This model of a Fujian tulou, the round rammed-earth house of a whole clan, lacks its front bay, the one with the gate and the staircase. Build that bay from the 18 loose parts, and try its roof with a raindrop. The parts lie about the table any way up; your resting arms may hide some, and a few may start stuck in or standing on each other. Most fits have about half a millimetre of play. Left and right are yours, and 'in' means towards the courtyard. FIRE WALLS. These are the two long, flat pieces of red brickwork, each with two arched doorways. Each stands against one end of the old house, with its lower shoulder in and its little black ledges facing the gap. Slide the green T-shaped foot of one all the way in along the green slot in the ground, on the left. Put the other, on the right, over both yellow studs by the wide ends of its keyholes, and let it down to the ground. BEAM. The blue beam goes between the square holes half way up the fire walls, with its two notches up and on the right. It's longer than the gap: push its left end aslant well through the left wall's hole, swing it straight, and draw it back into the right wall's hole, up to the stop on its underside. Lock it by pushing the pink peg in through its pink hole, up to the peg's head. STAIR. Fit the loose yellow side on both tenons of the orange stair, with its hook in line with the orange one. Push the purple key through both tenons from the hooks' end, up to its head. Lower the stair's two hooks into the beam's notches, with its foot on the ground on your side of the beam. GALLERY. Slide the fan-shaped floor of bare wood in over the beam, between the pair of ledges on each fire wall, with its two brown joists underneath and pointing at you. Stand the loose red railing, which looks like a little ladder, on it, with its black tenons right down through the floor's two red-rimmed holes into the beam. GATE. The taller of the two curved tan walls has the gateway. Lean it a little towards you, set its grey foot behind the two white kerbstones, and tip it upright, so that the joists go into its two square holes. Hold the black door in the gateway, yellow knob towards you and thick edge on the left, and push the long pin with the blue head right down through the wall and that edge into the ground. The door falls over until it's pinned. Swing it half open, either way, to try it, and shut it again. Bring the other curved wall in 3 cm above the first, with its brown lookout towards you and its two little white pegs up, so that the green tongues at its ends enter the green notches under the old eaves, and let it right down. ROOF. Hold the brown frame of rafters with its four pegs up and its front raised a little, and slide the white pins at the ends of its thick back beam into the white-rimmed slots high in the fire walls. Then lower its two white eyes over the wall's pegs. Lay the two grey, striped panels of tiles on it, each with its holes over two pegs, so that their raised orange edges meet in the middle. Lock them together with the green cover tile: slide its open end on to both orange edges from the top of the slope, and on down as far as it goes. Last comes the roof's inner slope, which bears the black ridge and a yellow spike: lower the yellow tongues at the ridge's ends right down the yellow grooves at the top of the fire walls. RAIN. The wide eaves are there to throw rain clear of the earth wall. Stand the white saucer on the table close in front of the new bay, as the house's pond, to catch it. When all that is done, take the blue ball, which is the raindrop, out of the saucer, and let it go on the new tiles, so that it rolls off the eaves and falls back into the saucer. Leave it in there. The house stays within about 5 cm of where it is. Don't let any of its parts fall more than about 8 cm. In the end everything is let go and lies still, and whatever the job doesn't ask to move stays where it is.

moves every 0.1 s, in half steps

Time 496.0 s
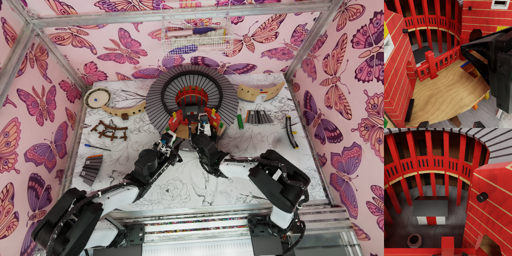C563 R507688353491528596600500509017 L483684331554527580583501444033

R499492502
R499492502
R499492502
R500490494
R502490484500502500500
R505488474
R504482465
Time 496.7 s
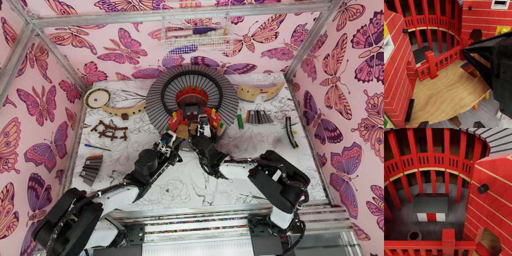C563 R507689351491528595600498509017 L483684331554527580583501444033

R506476472
R507474477
R508476479
R507482477
R507480477500502504500
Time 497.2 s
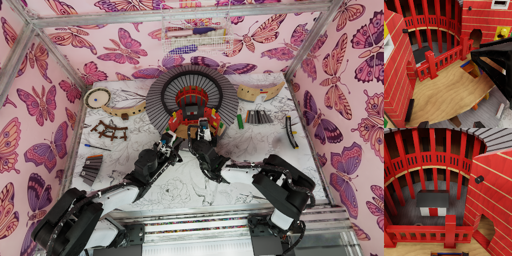C563 R507687347491528596600498510017 L483684331554527580583501444033

R507480477
R507480477
R504482482
R504484489
R507486494
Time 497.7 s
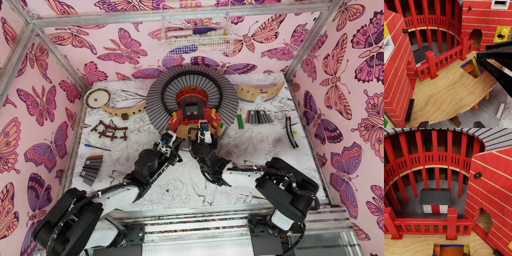C563 R507686345491528596600499510017 L483684331554527580583501444033

R507486494
R506488496
R503492497
hold
hold
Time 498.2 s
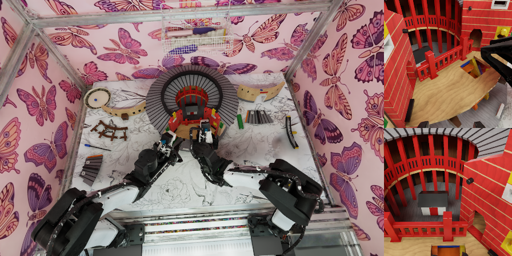C563 R508684344492527596600500508017 L483684331554527580583501444033

hold
hold
hold
R499504497497492486500
R498506493495486474500
R496506488493476461500
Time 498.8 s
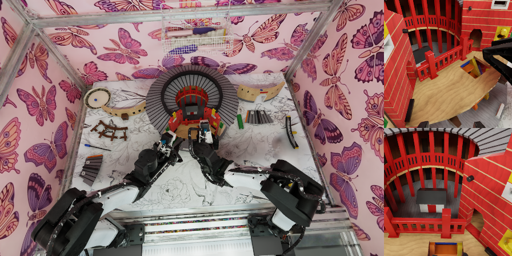C563 R508685343491529595599495511017 L483684331554527580583501444033

R492508486493470455500
R491508484493466450535
R490510481494464449535
R490508481495462451520
R490508481496462454500
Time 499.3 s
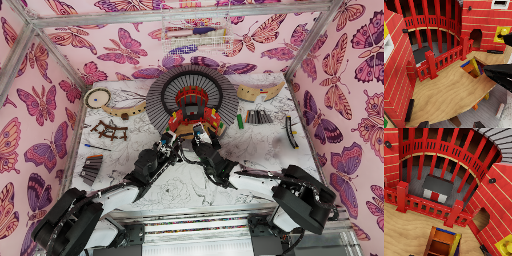C563 R507684340483535592591470528052 L483684331554527580583501444033

R489506483496464458500
R487502484497466463500
R475476497503470475500
R465450508509470486500
R471414532516480504500
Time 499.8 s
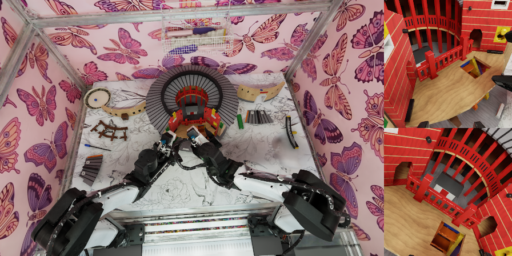C563 R505681338474538589579455542052 L483684331554527580583501444033

R478380552523488519500
R501360565527498529500
R520356567528502534500
R537366567530504528500
R548374567532504523500
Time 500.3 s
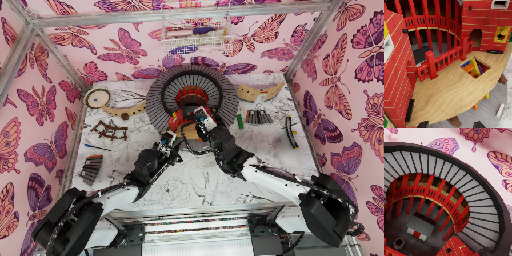C563 R511660349474522594587462532052 L483684331554527580583501444033

R553402563530502511500
R555426559527502502500
R554440555525500496500
R553458552525500486500
R556474549523500479500
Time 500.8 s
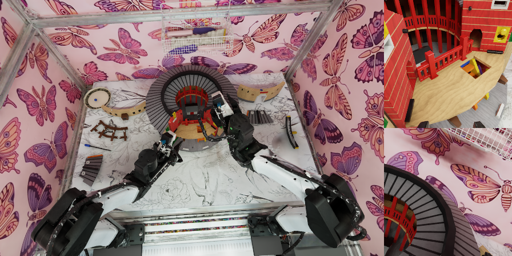C563 R526652360482511598588458521052 L483684331554527580583501444033

R553490546521500474500
R554516544515498467500
R555536542508498460500
R554544539507498460500
R555542536507500460500
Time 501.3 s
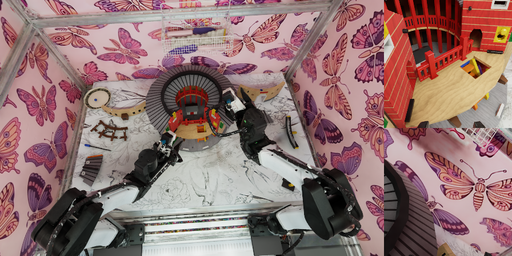C563 R541655368490508599579440513052 L483684331554527580583501444033

R556540532507498460500
R557538530508498460500
R562532528508500460500
R566530525509500459500
R564524522510500461500
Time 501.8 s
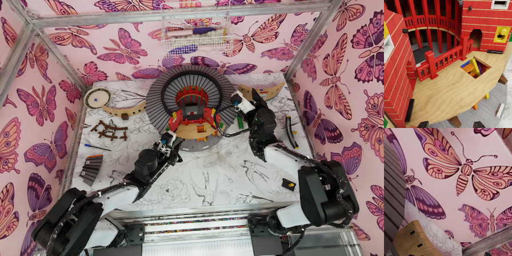C563 R556663372497509600563423509052 L483684331554527580583501444033

R568514517513502460500
R572506514514502458500
R562500512514502463500
R567498510514504463500
R568502506513504460500
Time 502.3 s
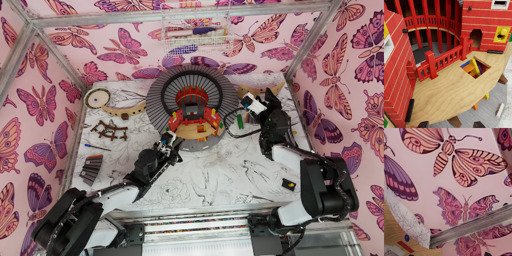C563 R572664374506504600546411501052 L483684331554527580583501444033

R558504505511502466500
R561502504510506463500
R561502504510506463500
R556514517510508461500
R549528533510510461500
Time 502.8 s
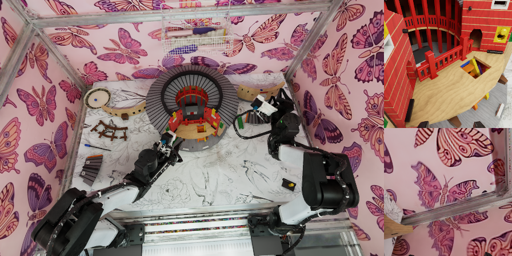C563 R586666374515498599526404494052 L483684331554527580583501444033

R524546550509508465500
R514546561511506466500
R509528555515506471500
R507534545514506475500
R504544540510506478500
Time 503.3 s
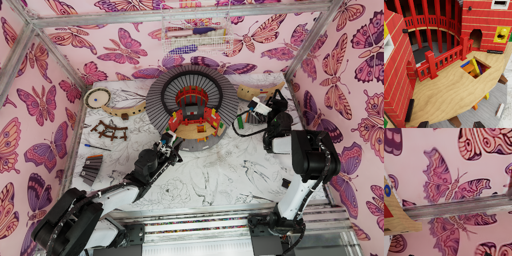C563 R589679384518496598510401494052 L483684331554527580583501444033

R501554537506506479500
R493558529502504484500
R486550520500502487500
R483540517500500489500
R484534513501500492500
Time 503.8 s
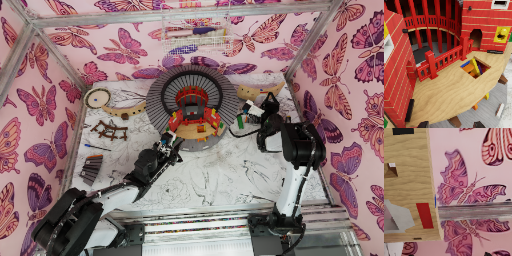C563 R587691388520498598503400497052 L483684331554527580583501444033

R491526512500500494500
R493524508
R491522507500500494500
R488524508
R488526508500498496500
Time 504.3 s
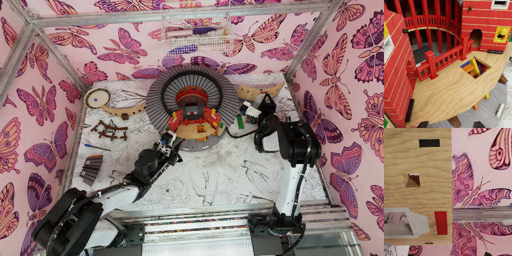C563 R585694389520499598501400499052 L483684331554527580583501444033

R491526507
R491524507500498496500
R491524507
R492518505
R496516505
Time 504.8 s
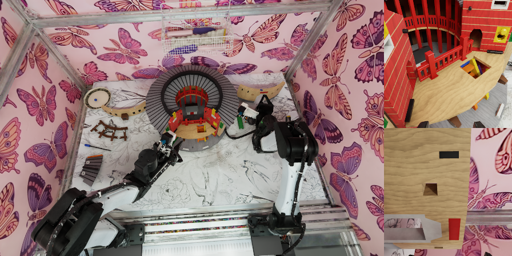C563 R583697389519501598501400501052 L483684331554527580583501444033

R500512504
R500510504
R500512506
R500512506
R500510504
hold
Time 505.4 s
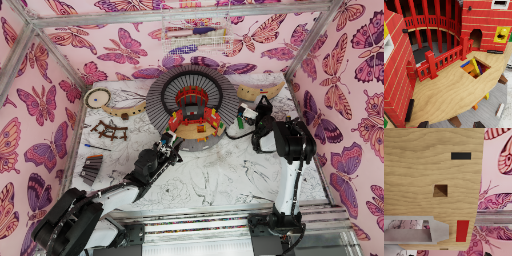C563 R583699389519500598500400500052 L483684331554527580583501444033

R499496502
R499496502
hold
hold
hold
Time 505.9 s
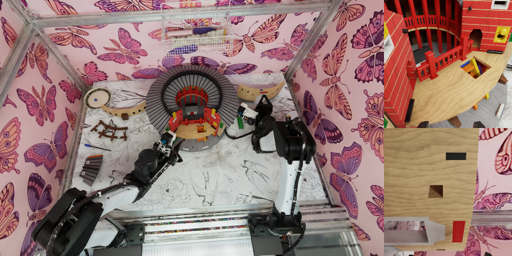C563 R583698390519499598499400499052 L483684331554527580583501444033

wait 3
R504508512496500500500
R509512527493498502500
R511512540493498502500
R509512544493498502500
R509516538493498502500
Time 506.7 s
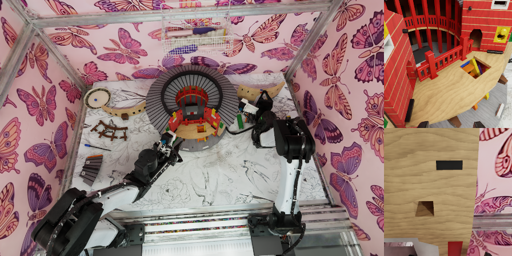C563 R584696396519498598499400498052 L483684331554527580583501444033

R507516533493498502500
R505516526494498500500
R504512523
R504512518
R503510514
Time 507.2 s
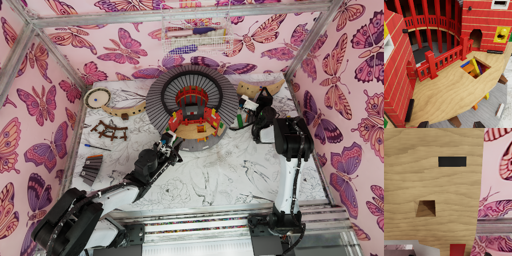C563 R585697401519498598499400498052 L483684331554527580583501444033

R502510511
R503510510497498501500
R504510508
R502508505
R501508503
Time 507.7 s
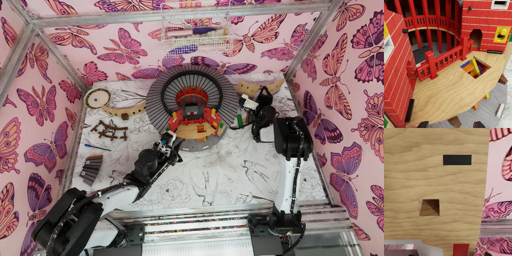C563 R586697402519498598499400498052 L483684331554527580583501444033

R501504503
R499504502
R499504502
R502504501497498501460
R502504501497500501460
R502498501499500502465
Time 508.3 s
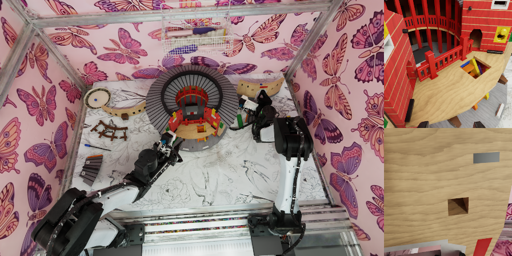C563 R586700402518502598499400502008 L483684331554527580583501444033

R500486500504500501486
R500482500506500500500
R500484500
R500486500
R500490500
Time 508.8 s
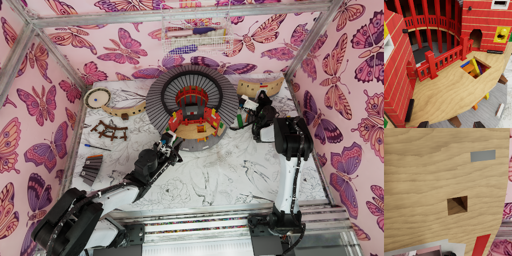C563 R586699402519500598499400500000 L483684331554527580583501444033

R500486500
R500480500497500501500
R500462500
R500444500
R499432497500500500500
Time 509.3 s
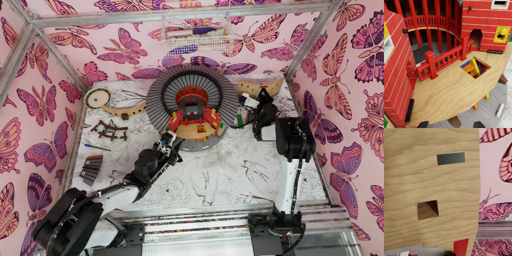C563 R586693403518499598500400499000 L483684331554527580583501444033

R500436496
R500468496
R500496494492500499500
R500514494489500500500
R500518494489500500500
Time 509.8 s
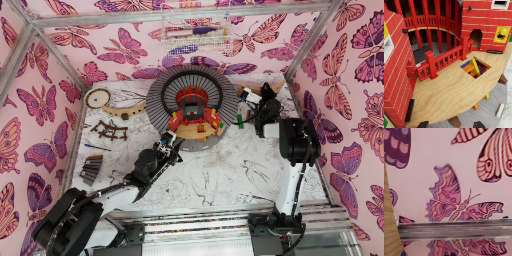C563 R586685403518496598500400496000 L483684331554527580583501444033

R500516494491500501500
R500512494492500499500
R500506496
hold
R500492500
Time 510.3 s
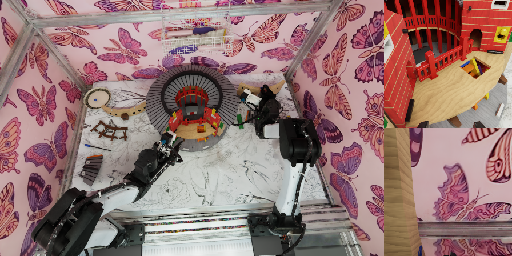C563 R586687402518500598500400500000 L483684331554527580583501444033

R500494500
hold
hold
hold
R494502487503500499540
R490504475503500499540
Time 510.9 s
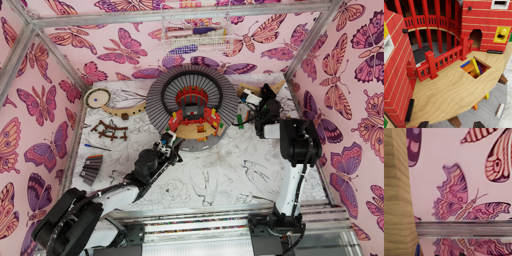C563 R586687401518500598500400500026 L483684331554527580583501444033

R489508468503500499540
R489518466500500500525
R493532478498500499517
R495538490498500499505
R496528500
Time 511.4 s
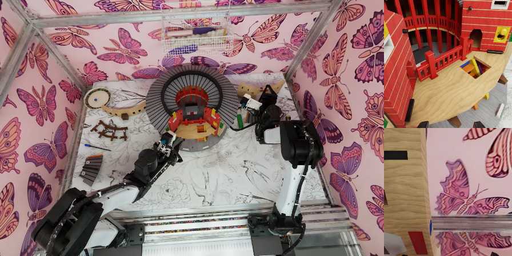C563 R586689396518500598500400500062 L483684331554527580583501444033

R497538503
R497544503
R499542504
R498534506
R500532506
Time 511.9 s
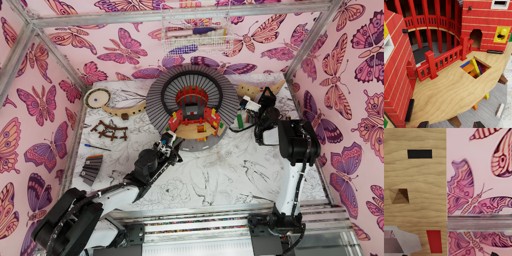C563 R586693396518500598500400500062 L483684331554527580583501444033

R497536507500502500500
R497536507
R497532507
R500526506
R500522506
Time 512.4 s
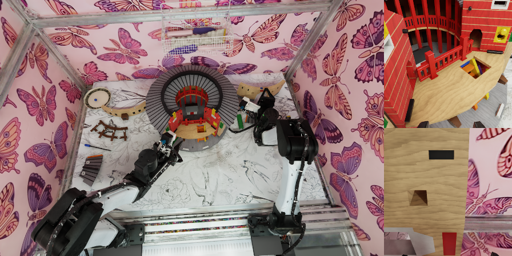C563 R586695396519500598500400501062 L483684331554527580583501444033

R500520504
R499520504
R499520502
R497512501
hold
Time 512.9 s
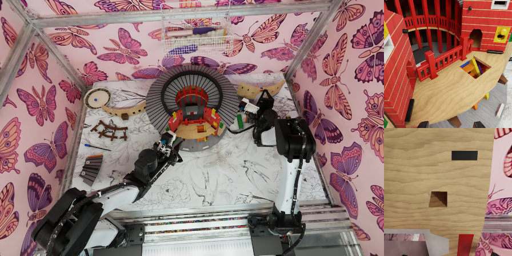C563 R586698397519501598500400501062 L483684331554527580583501444033

R499494502
hold
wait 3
R493502502498488499500
R487504501499476497500
R489504502499470497500
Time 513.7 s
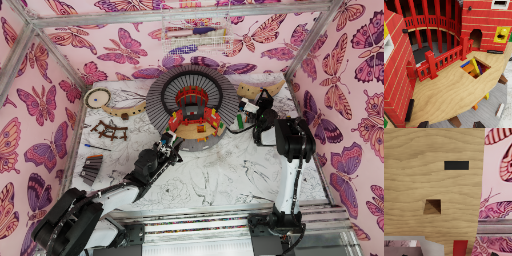C563 R584698397514499599500400500062 L483684331554527580583501444033

R490504503499466497500
R499504502498470499500
R500506500498472499500
R497508501498474499500
R497508501498478499500
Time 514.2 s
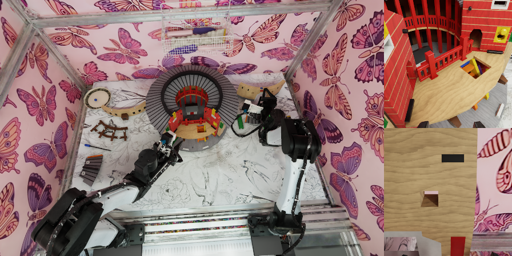C563 R586697398501499600499400499062 L483684331554527580583501444033

R497510503498482499500
R498510506496486499500
R494510511496490500500
R491512512496492500500
R493516514494494500500
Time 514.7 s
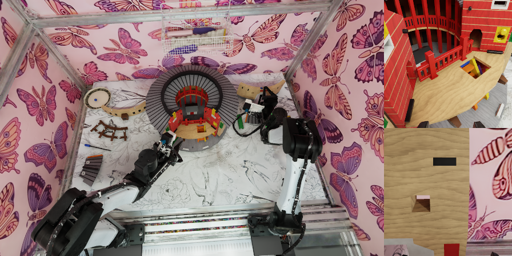C563 R585696400496497600499400497062 L483684331554527580583501444033

R495520513494494500500
R497518514494496500500
R497518514494496500500
R497518514491496501500
R498518512491496501500
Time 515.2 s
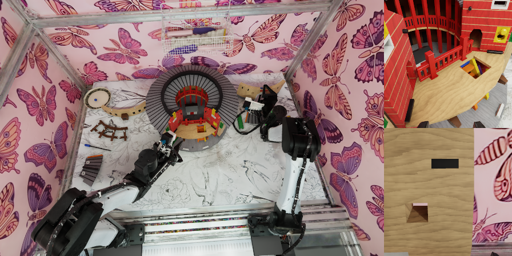C563 R586696403496497600499400496062 L483684331554527580583501444033

R496520509491496501500
R497518507494496500500
R496518505494496500500
R495520502494496500500
R496518500494496500500
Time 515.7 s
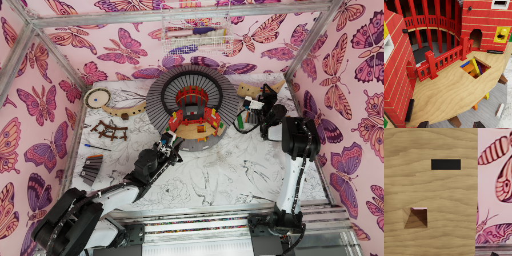C563 R586696404496497600499400497062 L483684331554527580583501444033

R496518500494496500500
R496516500494496500460
R496514500494496500460
R497506501497498501460
R498502499498498499460
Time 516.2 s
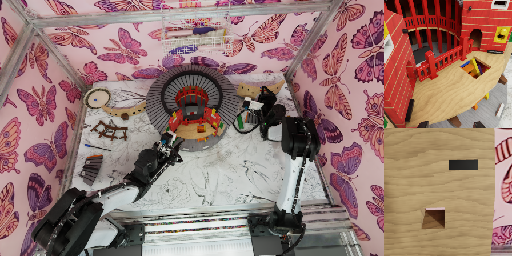C563 R585698404495499600500400499042 L483684331554527580583501444033

R498502499498498499460
R498502499498498499460
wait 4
R498496499 L481498495495496502500
R501488498496500500490 L464500489489490507500
R501474498 L445482482486484508500
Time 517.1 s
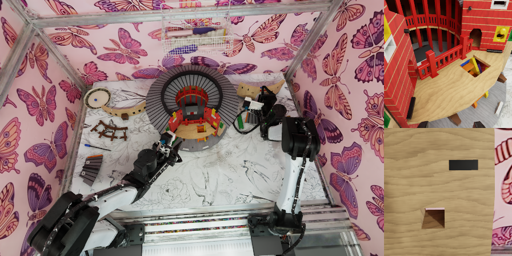C563 R585698404494500600500400500042 L482682330553528580583501444033

R501458498 L429474478486480508500
R501436498 L420474474485478507500
R501416496504502500490 L417480471482478508500
R532388484515520501490 L418484469480478507500
R561360474524536505490 L416478468480476507500
